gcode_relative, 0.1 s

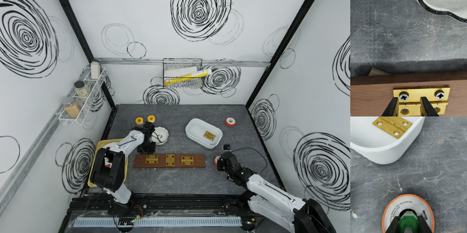R 242 -232 58, 70 0 -71, 1 -100 1, 21. L 279 220 64, 4 -3 -100, -1 -100 3, 26. Camera -122 74 900, 64 -2 -77, 0 -100 2

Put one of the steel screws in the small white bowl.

T1 G91 G1 X0.1 Y0.1 Z-1.4 A0.0 B0.0 C0.0 S0.0
T2 G91 G1 X0.0 Y0.0 Z0.0 A0.0 B0.0 C0.3 S25.8
